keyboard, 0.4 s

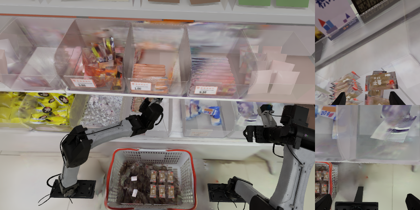R 443 655 295, 1 89 45, 100 -1 0, 95. L -13 747 521, 7 33 94, 86 45 -22, 56. Camera 838, 2 83 55, 100 -2 0

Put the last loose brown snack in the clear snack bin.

L> a11 r12 s15 i2 e4 j19 x1
